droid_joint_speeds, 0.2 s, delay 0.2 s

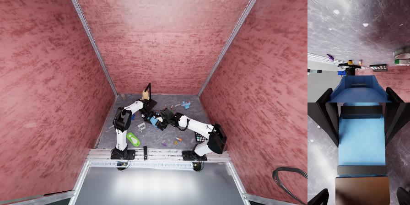R joints 49 88 65 -38 -6 -10, 239 -12 133, 25 42 -87, 87 -50 0, 88. L joints -23 115 87 -69 45 -80, 278 56 108, -36 -62 -70, 87 -50 0, 68. Camera -130 52 873, 64 0 -77, 1 -100 1

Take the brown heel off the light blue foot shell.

[0.00, 0.00, -0.01, 0.01, 0.00, 0.00, 0.06, 0.00, 0.00, 0.00, 0.00, 0.00, 0.00, 0.71]
